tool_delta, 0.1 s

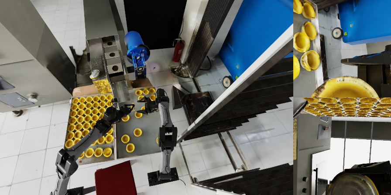R -58 865 422, -94 33 5, -2 7 -100, 76. L -110 848 407, 70 29 65, 42 -91 -4, 60. Camera 1062, 0 87 50, 100 0 0

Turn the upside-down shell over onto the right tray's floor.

R499500500500500501501 L435478511516489533498
